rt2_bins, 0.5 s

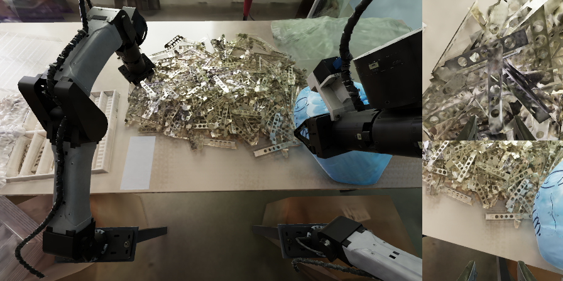R 217 -208 261, 47 13 -87, 27 -96 0, 40. L 527 234 79, 18 9 -98, 65 -75 6, 37. Camera 54 -7 568, 42 -1 -91, -2 -100 0

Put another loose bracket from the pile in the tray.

0 128 128 128 128 128 128 144 131 129 115 128 128 128 152
